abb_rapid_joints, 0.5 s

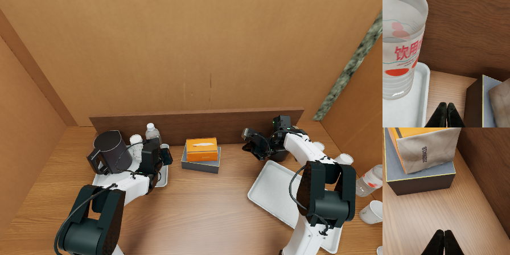R joints -8 112 86 -42 -42 -69, 452 -208 152, 39 61 -69, 90 -41 14, 0. L joints -12 99 47 23 -1 -22, 463 156 137, 87 -17 -47, -1 -94 33, 0. Camera -43 31 820, 69 0 -73, -2 -100 -2
T_ROB_R: MoveAbsJ [-8.2,111.9,86.2,-42.4,-41.6,-69.4], vmax, fine, tool0;
T_ROB_R: g_MoveTo 0.0;
T_ROB_L: MoveAbsJ [-11.7,98.7,47.2,23.3,-0.8,-21.9], vmax, fine, tool0;
T_ROB_L: g_MoveTo 0.0;

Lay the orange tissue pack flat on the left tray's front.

T_ROB_R: MoveAbsJ [-5.8,130.5,107.2,-56.6,-57.6,-99.3], vmax, fine, tool0;
T_ROB_L: MoveAbsJ [-10.1,100.4,44.3,30.1,19.0,-3.3], vmax, fine, tool0;
